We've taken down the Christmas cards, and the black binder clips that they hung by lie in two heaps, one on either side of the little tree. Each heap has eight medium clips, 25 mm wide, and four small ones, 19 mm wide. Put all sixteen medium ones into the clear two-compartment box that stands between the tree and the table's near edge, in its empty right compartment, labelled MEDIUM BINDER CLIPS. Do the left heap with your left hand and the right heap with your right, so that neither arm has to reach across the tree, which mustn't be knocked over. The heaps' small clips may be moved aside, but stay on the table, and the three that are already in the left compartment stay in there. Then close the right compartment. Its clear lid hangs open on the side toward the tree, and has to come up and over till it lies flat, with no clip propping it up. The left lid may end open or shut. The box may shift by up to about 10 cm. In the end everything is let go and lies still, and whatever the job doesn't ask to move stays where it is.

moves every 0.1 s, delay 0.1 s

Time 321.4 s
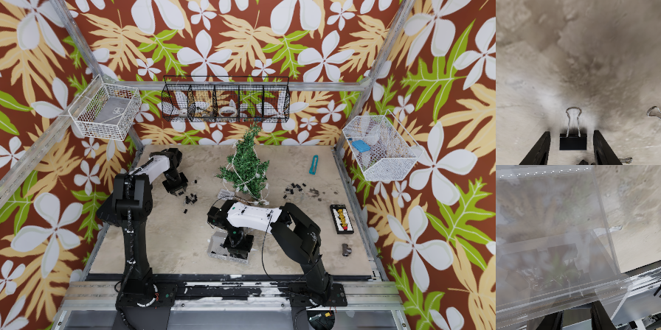C550 R495714309517593467595476480025 L417721386500600499581501558038

R501506501
R501504500
R501503500
R501502500
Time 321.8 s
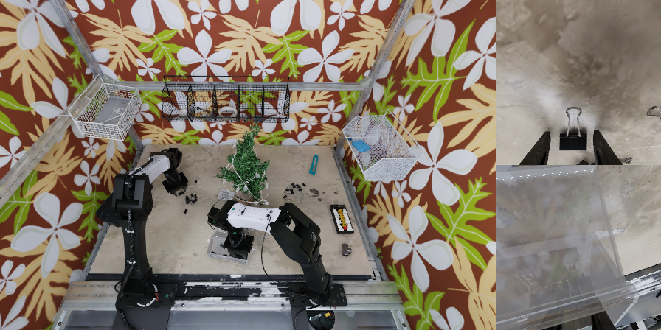C550 R495715309517593467595476479025 L417721386500600499581501558038

R501502500
hold
hold
hold
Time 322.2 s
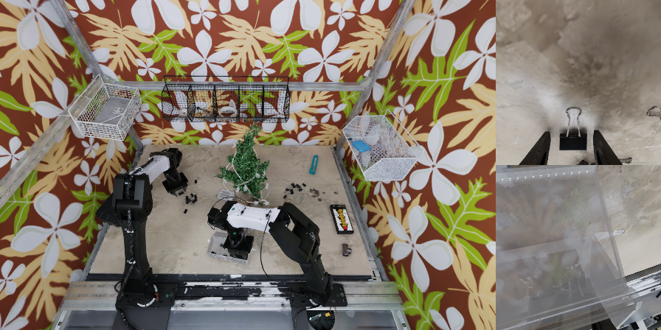C550 R495716309517593467595475479025 L417721386500600499581501558038

hold
R500500500500500499514 L500500500500500500474
L500500500500500500474
L499500498499500500486
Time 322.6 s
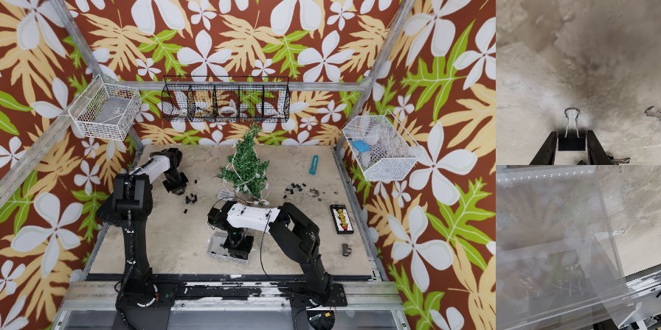C550 R495716309517593467594475479032 L418721387500600500581500558025

R500498500500500500491 L499500498499500500488
R500498500501500500491 L499500498499500500488
R500498500501500500495 L499500498499500500488
R500498500
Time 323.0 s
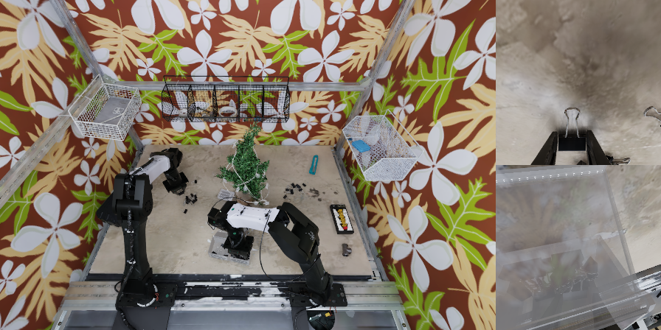C550 R495716309518593467594474479029 L418721387500600500581500558024

R500498500
R500498501
R498489506 L500490496
R496480511 L500480494
R496462510501501501500 L502465487498502500490
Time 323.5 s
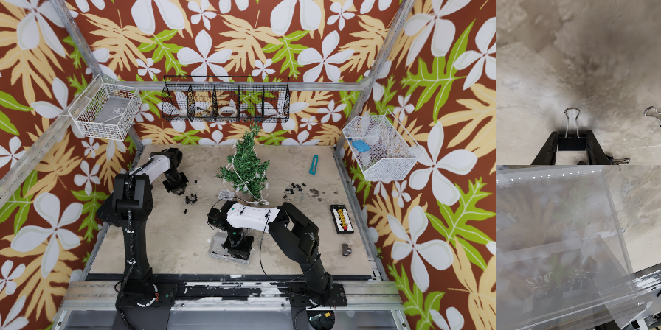C550 R495715309517593467594475478029 L418721386500600499581501558024

R501449506 L504450482498504500490
R518457496500505499500 L508448479501506500490
R530466489501509499500 L513449477504508499490
R539476485502512499500 L516457474504510499490
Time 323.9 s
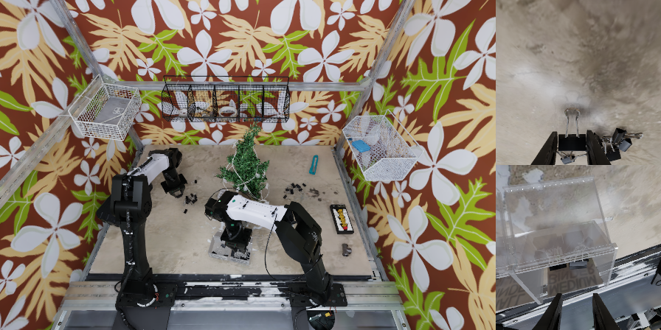C550 R494704312514594468594477475029 L419715379499600491582506556024

R539484484503514500500 L516467470502510499490
R536491486503514501506 L516475471501510499490
R533496488504514502506 L516479470502509499490
R530499493505514503508 L517478471503509499490
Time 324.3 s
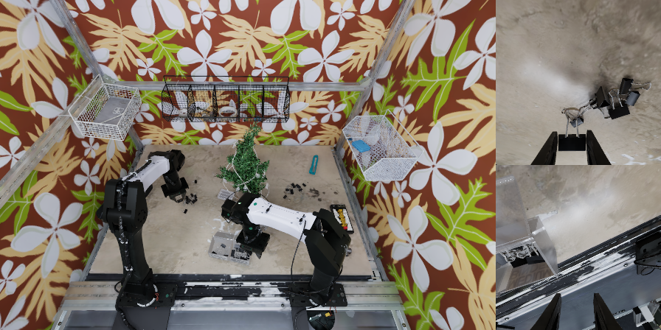C550 R508698306512594468589476462033 L423709368498599488587507549024

R529500495506514503505 L518478472503509499490
R529501502506514503500 L519479475504509499490
R529501507506514503500 L519481474504509499490
R529503514506514502500 L519482472503509499490
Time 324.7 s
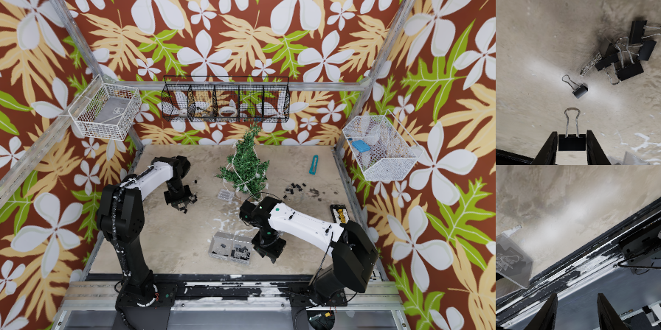C550 R520698304506595470583478448039 L429707357497599485591509540024

R529503518507513502500 L519482473503508499490
R526504523507511501500 L519482473503508498490
R524504528507510501500 L519483472502507499490
R521504532507509501500 L520484471502506499490
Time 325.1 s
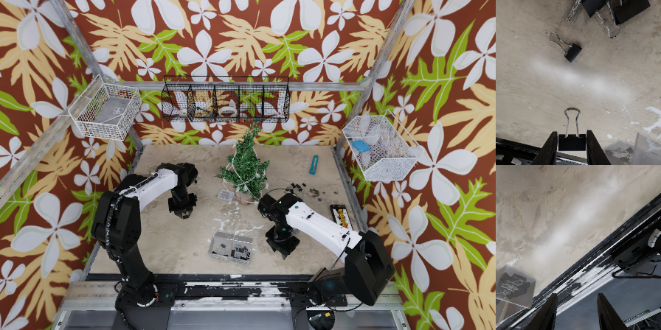C550 R530698309501596473571481433039 L435705346494599484595511530024

R520504534507508501500 L521484471502506498490
R517505535507507500500 L521485470501506498490
R515505538507507500500 L522485470501505498490
R512503542508508500500 L523485470501505498490
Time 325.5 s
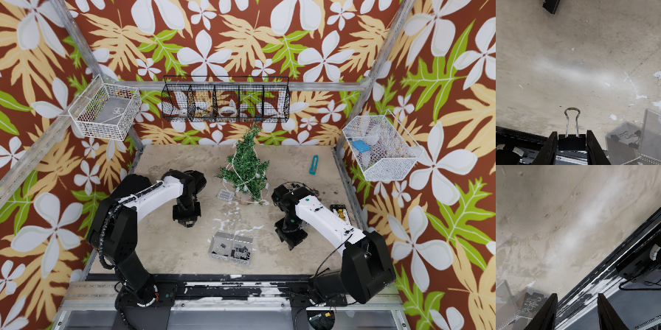C550 R537699318498597476561482423039 L441704336491598482597513521024

R511502545509508500500 L523486469500504498490
R511501546509508500500 L523486469500504498490
R512502545508509499500 L522486469500504497490
R512502546508509499500 L524486469500504497490
